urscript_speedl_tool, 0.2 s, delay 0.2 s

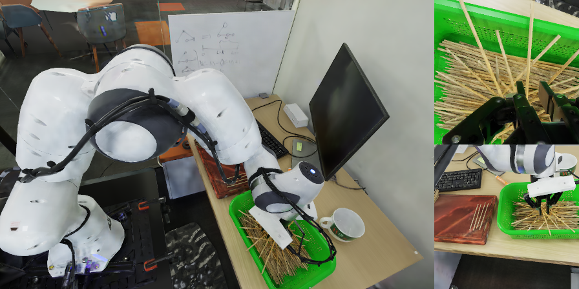R 224 755 275, -11 99 -8, -61 -1 79, 24. Camera 875, 4 74 67, 100 -6 0

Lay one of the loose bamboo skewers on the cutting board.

speedl(in_tool([0.001, 0.001, 0.022, 0.00, 0.00, 0.00]), a=5)
rq_move(184)
